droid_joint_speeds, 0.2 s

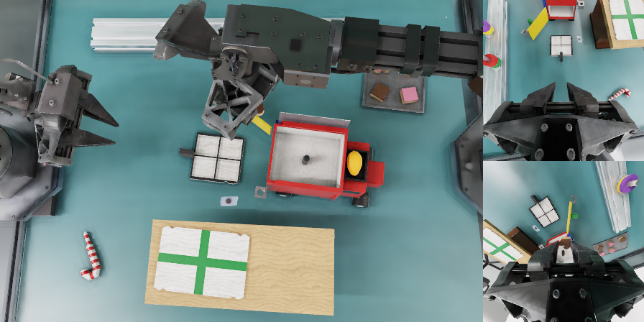R joints -8 26 -24 0 91 25, 64 4 174, 0 -5 -100, 84 -55 3, 27. L joints 36 -39 73 -54 34 84, 44 243 101, -8 -66 -75, -99 12 0, 25. Camera -167 -9 796, 23 4 -97, 1 -100 -4

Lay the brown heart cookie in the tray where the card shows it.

[0.14, 0.34, -0.31, -0.01, -0.04, -0.23, 0.80, 0.00, 0.00, 0.00, 0.00, 0.00, 0.00, 0.64]
